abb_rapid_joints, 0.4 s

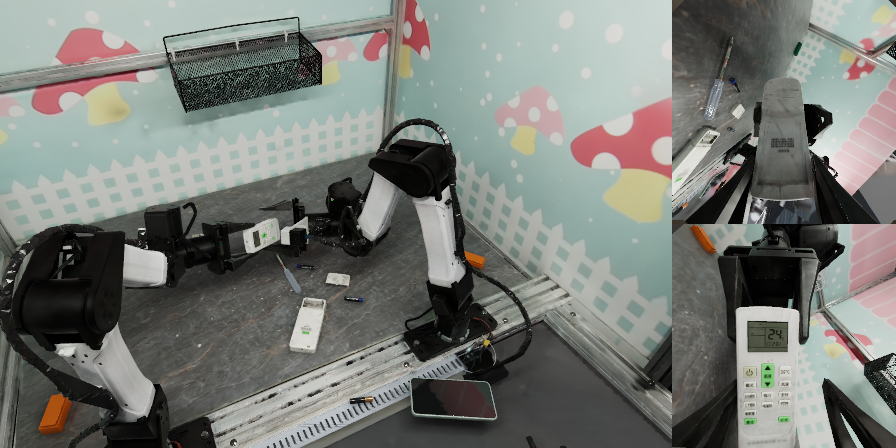R joints 25 109 34 77 -43 -62, 332 -18 147, 36 93 1, 41 -17 89, 82. L joints -24 89 39 27 54 -96, 292 30 160, 18 -96 -24, 45 -13 88, 52. Camera -416 156 759, 71 -33 -63, -43 -90 -1
T_ROB_R: MoveAbsJ [25.2,109.3,34.0,77.1,-43.3,-61.9], vmax, fine, tool0;
T_ROB_R: g_MoveTo 82.3;
T_ROB_L: MoveAbsJ [-23.6,88.9,39.3,26.9,54.3,-96.1], vmax, fine, tool0;
T_ROB_L: g_MoveTo 52.1;

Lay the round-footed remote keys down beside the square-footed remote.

T_ROB_R: MoveAbsJ [19.6,108.4,30.6,75.7,-50.0,-61.8], vmax, fine, tool0;
T_ROB_R: g_MoveTo 82.7;
T_ROB_L: MoveAbsJ [-23.7,88.8,38.9,26.9,54.5,-95.5], vmax, fine, tool0;
T_ROB_L: g_MoveTo 12.0;
